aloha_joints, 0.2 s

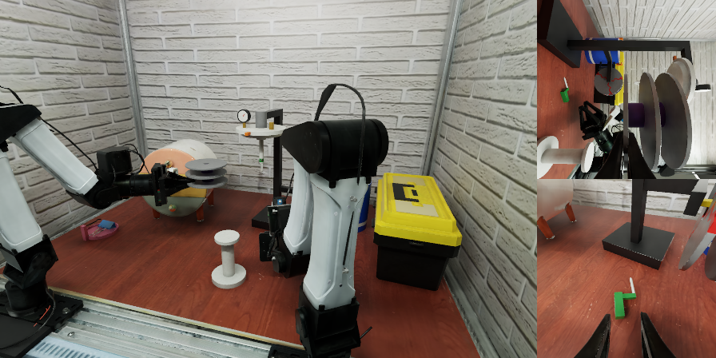R joints 33 89 9 57 12 5, 304 -151 61, 87 31 -39, 34 -94 0, 28. L joints -14 82 24 58 49 -90, 307 92 202, 44 -90 -1, 1 0 100, 4. Camera -350 -300 462, 92 24 -32, 25 -97 0
[-0.250, 1.437, 0.422, 1.011, 0.855, -1.566, 0.04, 0.573, 1.550, 0.165, 0.988, 0.212, 0.082, 0.31]

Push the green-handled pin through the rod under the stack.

[-0.250, 1.437, 0.422, 1.011, 0.855, -1.566, 0.00, 0.528, 1.663, 0.153, 1.167, 0.065, 0.017, 0.31]
